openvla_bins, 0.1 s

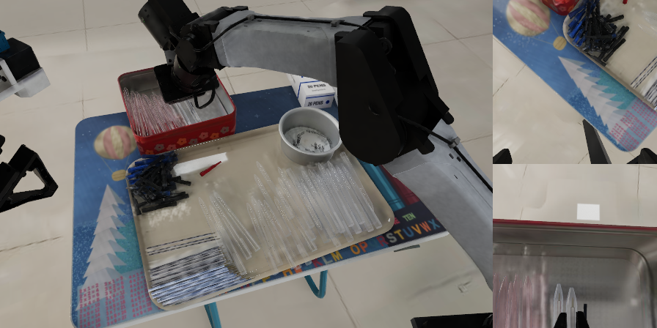R -129 -148 691, -29 5 95, 90 -33 29, 9. L -258 6 389, 18 30 94, 85 43 -30, 94. Camera 491, 4 -63 -78

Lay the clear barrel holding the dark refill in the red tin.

128 129 129 128 128 128 0 128 128 128 128 128 128 254
